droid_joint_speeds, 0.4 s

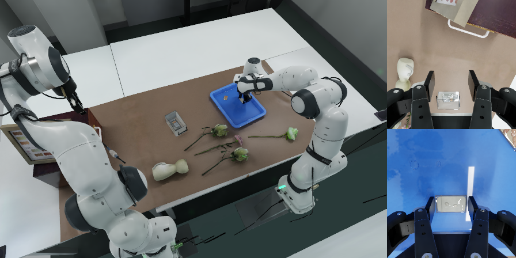R joints -2 24 3 -111 -2 135 -92, 618 -389 13, -1 0 -100, 100 9 -1, 50. L joints -9 1 15 -72 0 73 -93, 515 501 465, -1 0 -100, 98 21 -1, 49. Camera -121 250 1150, 48 -18 -86, -35 -94 0

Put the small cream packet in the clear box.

[0.00, -0.01, 0.00, 0.00, 0.00, -0.01, 0.00, 0.82, 0.00, 0.00, 0.00, 0.00, 0.00, 0.00, 0.00, 0.44]
